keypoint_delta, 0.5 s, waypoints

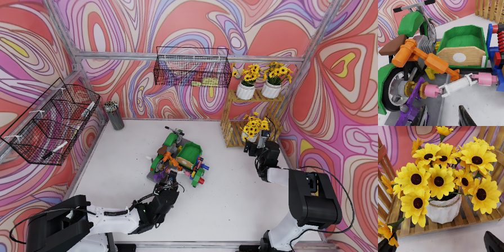R 375 691 559, 10 31 94, 99 1 -11, 93. L -65 711 355, 18 31 93, 94 24 -26, 33. Camera 818, 2 72 70, 100 -2 0

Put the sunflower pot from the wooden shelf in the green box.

R514491605492577460500576458 L500500500496499501505501499
